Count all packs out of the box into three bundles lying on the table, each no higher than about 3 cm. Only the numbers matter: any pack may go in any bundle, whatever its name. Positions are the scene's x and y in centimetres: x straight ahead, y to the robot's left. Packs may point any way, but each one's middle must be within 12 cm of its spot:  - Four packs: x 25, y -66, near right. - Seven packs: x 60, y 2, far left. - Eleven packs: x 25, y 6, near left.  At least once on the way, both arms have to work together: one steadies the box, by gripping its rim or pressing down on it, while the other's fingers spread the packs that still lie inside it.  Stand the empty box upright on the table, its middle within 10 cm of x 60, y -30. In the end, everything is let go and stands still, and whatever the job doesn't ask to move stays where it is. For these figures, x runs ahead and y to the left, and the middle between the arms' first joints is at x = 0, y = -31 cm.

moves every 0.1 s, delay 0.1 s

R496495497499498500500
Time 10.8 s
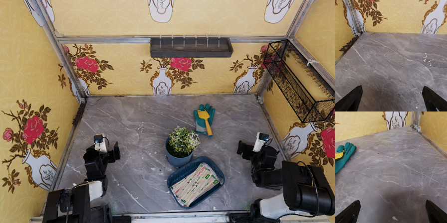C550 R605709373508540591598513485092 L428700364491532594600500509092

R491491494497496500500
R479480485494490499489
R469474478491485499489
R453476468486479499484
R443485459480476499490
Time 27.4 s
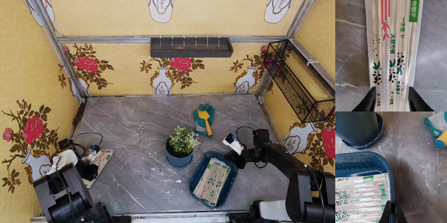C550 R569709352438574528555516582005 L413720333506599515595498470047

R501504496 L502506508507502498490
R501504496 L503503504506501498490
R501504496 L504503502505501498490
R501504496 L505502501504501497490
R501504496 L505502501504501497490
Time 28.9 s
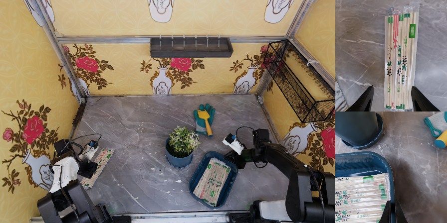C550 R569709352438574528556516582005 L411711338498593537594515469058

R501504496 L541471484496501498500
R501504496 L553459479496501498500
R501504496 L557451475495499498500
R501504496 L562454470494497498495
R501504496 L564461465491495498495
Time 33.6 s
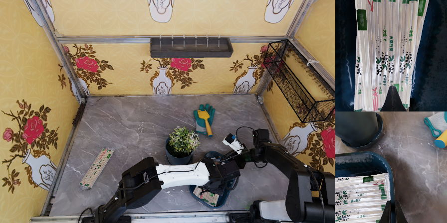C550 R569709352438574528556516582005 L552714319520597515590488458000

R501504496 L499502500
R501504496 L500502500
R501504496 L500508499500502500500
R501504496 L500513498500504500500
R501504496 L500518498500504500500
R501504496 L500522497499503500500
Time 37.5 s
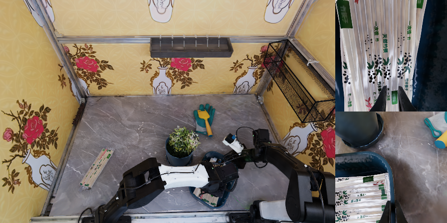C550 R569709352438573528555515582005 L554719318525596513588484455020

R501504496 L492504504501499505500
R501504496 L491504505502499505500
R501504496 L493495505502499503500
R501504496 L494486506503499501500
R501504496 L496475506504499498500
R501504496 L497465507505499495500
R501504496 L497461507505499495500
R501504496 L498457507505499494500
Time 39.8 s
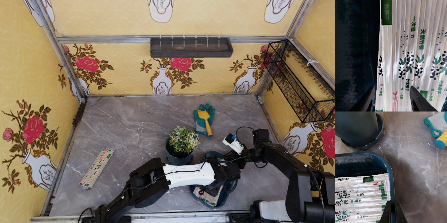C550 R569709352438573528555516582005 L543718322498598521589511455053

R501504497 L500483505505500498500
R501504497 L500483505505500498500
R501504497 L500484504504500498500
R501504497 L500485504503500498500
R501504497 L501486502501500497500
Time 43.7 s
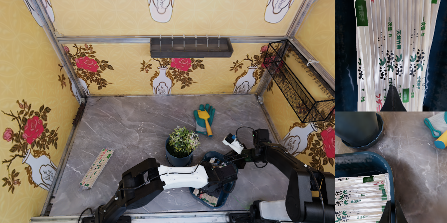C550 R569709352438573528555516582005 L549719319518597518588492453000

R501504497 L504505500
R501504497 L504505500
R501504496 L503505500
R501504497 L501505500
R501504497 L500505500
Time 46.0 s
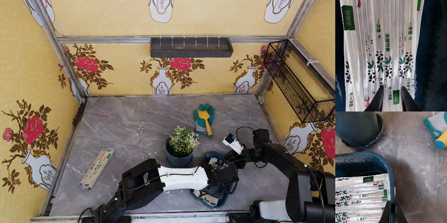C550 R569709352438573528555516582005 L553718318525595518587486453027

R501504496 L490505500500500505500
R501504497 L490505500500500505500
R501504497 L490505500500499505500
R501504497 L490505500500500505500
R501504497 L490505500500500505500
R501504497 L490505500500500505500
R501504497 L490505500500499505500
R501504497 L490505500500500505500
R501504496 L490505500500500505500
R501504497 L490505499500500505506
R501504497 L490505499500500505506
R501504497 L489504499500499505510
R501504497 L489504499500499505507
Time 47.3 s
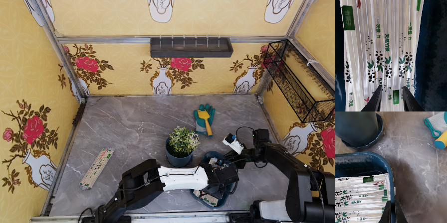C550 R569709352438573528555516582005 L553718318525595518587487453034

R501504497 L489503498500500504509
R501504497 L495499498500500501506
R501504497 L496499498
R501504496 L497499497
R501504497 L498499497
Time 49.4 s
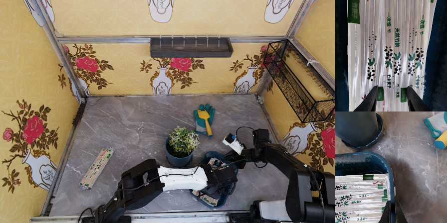C550 R569709352438573528555516582005 L550719318520596519588491454045

R501504497 L510472500500501493475
R501504497 L511473500500501495475
R501504497 L512474500499501496467
R502504497 L514478500499501497479
R501504497 L517480501499501494495
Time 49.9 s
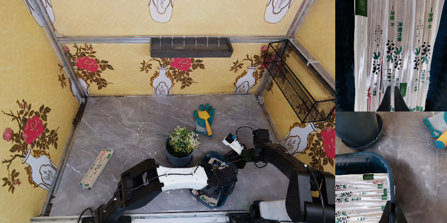C550 R569709352438573528555516582005 L547718317514597518589495454003

R501504497 L518480501500501493500
R501504497 L518483501500501491500
R502504497 L520486501501501490500
R502504497 L521491502501501489500
R501504497 L521496502501501489500
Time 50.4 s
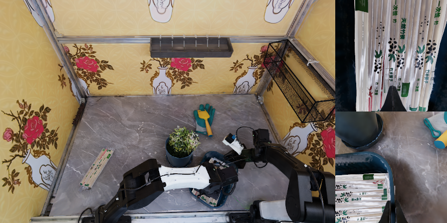C550 R569709352438573528555516582005 L546719317511598517589498454000

R501504497 L521499502501501489500
R502504497 L521502502501501490500
R502504497 L521501502501501490500
R501504497 L521501502501501490500
R501504497 L521501501501501490500
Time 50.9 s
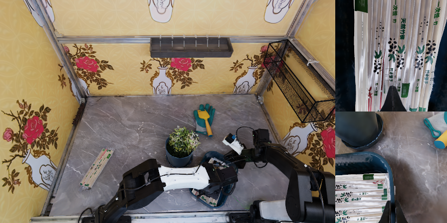C550 R569709352438573528555516582005 L546719317512598517589497454000

R502504497 L521501502501501490500
R501504497 L521501502501501490500
R501504497 L521501501500501491500
R502504497 L521501501500501491500
R502504497 L521501501500501491500
R501504497 L521501502501501491500
R501504497 L521501502500501491500
R502504497 L521501502500501491500
R502504497 L521501501500501491500
R501504497 L521501501501501491500
R501504497 L513487501501500492500
R502504497 L505473501502500493500
R502504497 L507461501503500490500
R502504497 L509450502504500487500
R501504497 L512444502504500485500
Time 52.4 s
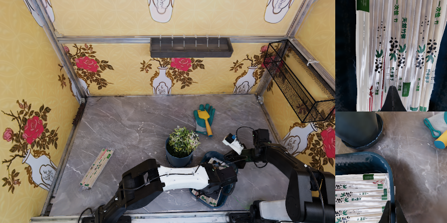C550 R569709352438573528555516582005 L546719317512598517589497454000

R501504497 L516441503505500482500
R501504497 L518448504504500483500
R501504497 L517457504504500485500
R502504497 L515466504503501489517
R501504496 L512469505504502492517
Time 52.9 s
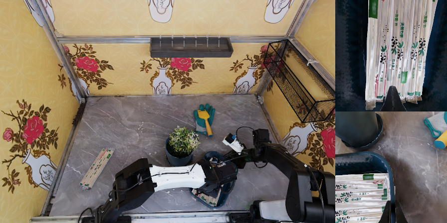C550 R569709352438573528555516582005 L544712317514597518589495454002

R501504497 L509471506504503497540
R501504497 L507474509505505501538
R502504497 L508478510505506503540
R502504497 L505487509505506505532
R501504497 L504497507504505503520
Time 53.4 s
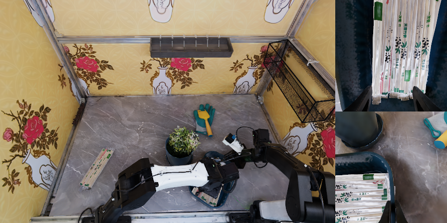C550 R569709352438573528555516582005 L543711318507598519588504452068

R501504497 L507502506503504498507
R501504497 L511500505503503494500
R502504497 L514500505503502492500
R502504496 L514495505503502492500
R502504496 L512492504502501493500
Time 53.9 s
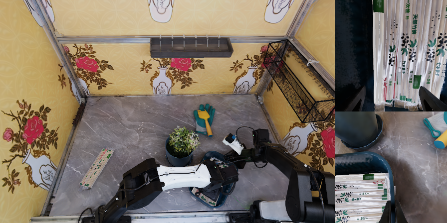C550 R569709352438573528556516581005 L541716319501598520586509450082

R502504496 L511490503502501494500
R502504496 L510490503502501494500
R501504496 L510490503502501494500
R501504496 L510490503502501494500
R502503496 L510489503501501495500
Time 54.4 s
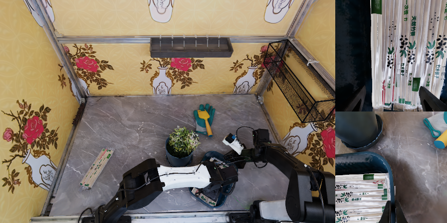C550 R569709352438573528556516581005 L542717319502598521586509450082

R502504496 L509489503501501495500
R502503497 L508489502501501495500
R501503496 L508490502501501496500
R501503496 L507490502501500496500
R502503496 L506490502501500496500
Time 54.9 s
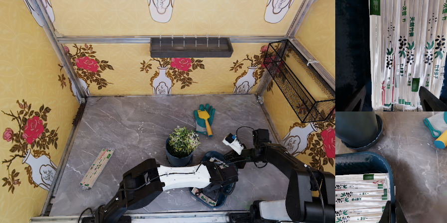C550 R569709352438573528556516581005 L542717319503598521585508449082

R502504496 L506491502501500496500
R502503497 L505491501501500497500
R501503496 L504492501
R501503496 L502494501
R501503497
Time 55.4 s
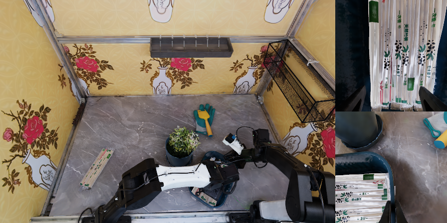C550 R569709352438573528556516581005 L544714319506597522586506449082

R502503497 L498501499
R502503497 L498502499
R501503497 L498502499
R501503496 L498502500
R502503496 L498502500
R501503497 L498502500
R501503497 L498502499
R501503496 L498502500
R501503496 L498502500
R501503497 L497506500500500501495
R501503497 L496510500500500501495
R502503497 L496516500
R501503496 L498519500
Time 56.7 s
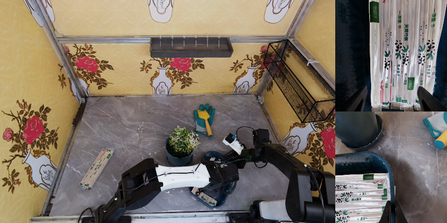C550 R569709352438573528556516581005 L543715319506597522586506449077

R501503496 L501518501
R501503497 L503517501
R501503496 L503514501
R502503497 L501513501
R501503496 L500512501
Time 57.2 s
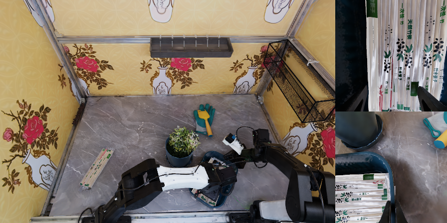C550 R569709352438573528556516581005 L543718319507597522586506449077

R501503496 L499511500
R502503497 L499511500
R501503497 L499511500
R501503496 L499510500
R501503497 L498509500
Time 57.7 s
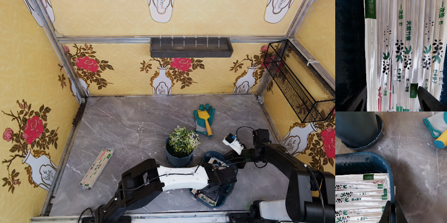C550 R569709352438573528556516581005 L544719320508597523586505449077

R501503497 L498509500
R501503496 L497508499
R502503496 L496506499
R502503497 L495504499
R501503497 L496504499
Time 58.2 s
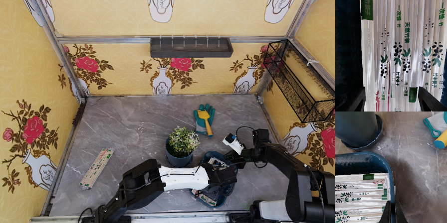C550 R569709352438573528556516581005 L544720320509597523586505449077

R501503496 L496504499
R501503496 L496504499
R501503496 L496503499
R502503497 L496503499
R501503497 L496503499
R501503497 L496503499
R502503497 L496503499
R502503497 L496503499
R501503497 L496503499
R501503496 L496503499
R502503497 L496503499
R502503497 L496503499
R501503497 L497503500500500501493
R501503496 L497503500500500502493
R502503496 L496502500500500502488
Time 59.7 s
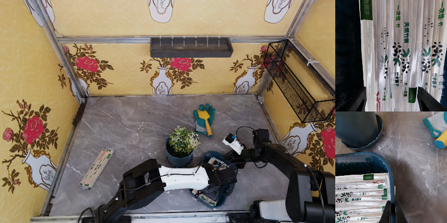C550 R569709352438573528556516581005 L545720320509597523586504448072

R502503497 L496502501500500502491
R501503497 L496502502500500503486
R501503496 L497502501500500502490
R502503497 L498502500500500501484
R502503497 L500502500500500501486
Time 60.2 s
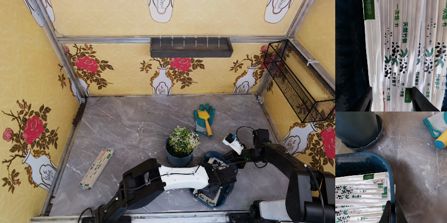C550 R569709352438573528556516581005 L544720320508597523586505449057

R501503496 L502491500501500498473
R501503496 L504480501501500495474
R501503496 L506468501502500492474
R502503497 L508456502503500489490
R502503497 L506448501502500491490
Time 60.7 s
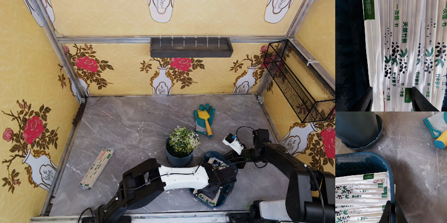C550 R569709352438573528556516581005 L543720320507597523586506449044

R502503496 L509439500500500491500
R501503496 L515431501500500489500
R501503496 L518427501500500488500
R501503496 L517434499499501488500
R502503497 L514440498499501489500
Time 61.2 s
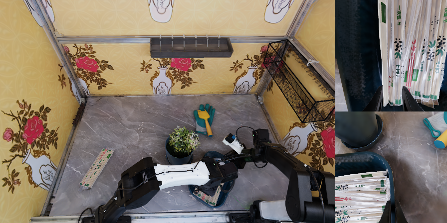C550 R569709352438573528556516581005 L540711320501598520586510449030

R501503497 L514450498499501488500
R501503496 L515458499500501487500
R501503496 L517463499501501486500
R502503497 L520463500502501485500
R502503496 L521463500502501485500
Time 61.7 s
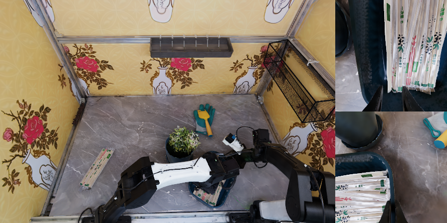C550 R569709352438573528556516581005 L538707319497598518585512449030

R501503497 L522463500502501484500
R501503496 L520465501502501485500
R501503497 L516470500502500488500
R502503497 L512481501502500492500
R502503496 L507495500501500496500
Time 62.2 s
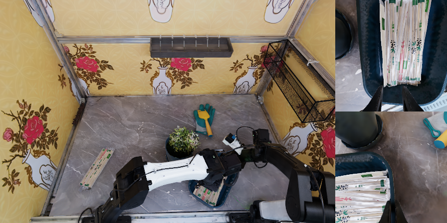C550 R569709352438573528556516581005 L542698320508598519586503449030

R501503497 L502505500
R501503496 L499507499
R501503496 L498507499
R501503496 L497506499
R501503496 L498505500
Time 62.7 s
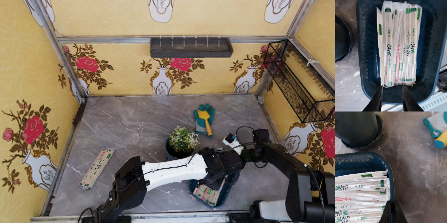C550 R569709352438573528556516581005 L544697320511597520586500449030

R501503497 L498504500
R501503496 L498503500
R502503496 L499503500
R501503497
R501503497
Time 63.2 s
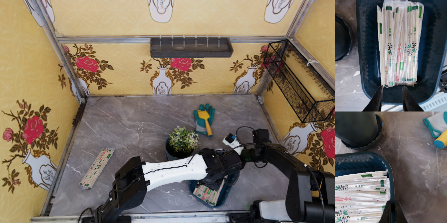C550 R569709352438573528556516581005 L543697320511597520586501449030

R501503496 L501507506500501501509
R502503496 L503512512500501501509
R502503496 L506522520500503501522
R501503496 L507533528500504501517
R501503496 L506541524499504502509
R501503496 L505542516499504501500
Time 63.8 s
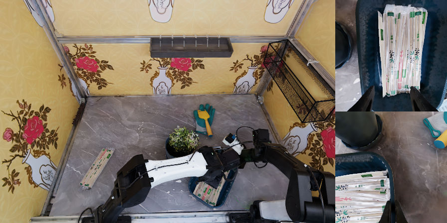C550 R569709352438573528556516581005 L544702325511597520586501448055

R501503497 L506535507500504500500
R501503496 L507527503500503499500
R501503497 L507517503
R502503496 L506511502
R501503497 L504508502
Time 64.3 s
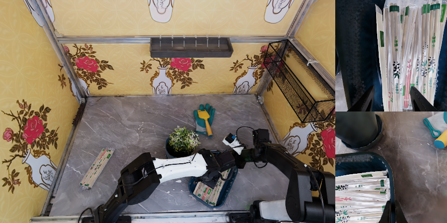C550 R569709352438573528556516581005 L544712328511597520585501447055

R501503497 L502508501
R501503496 L501508501
R501503496 L501508500
R501503496 L500507500
R502503496 L500505501
